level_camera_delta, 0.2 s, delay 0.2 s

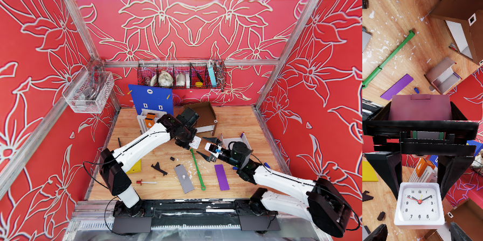R 97 634 390, -86 9 51, 42 -46 78, 72. L 41 627 417, 32 89 32, 41 -44 80, 58. Camera 862, -1 75 66, 100 1 0

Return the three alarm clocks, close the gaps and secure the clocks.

R515501495502502501499 L500500500500500500460
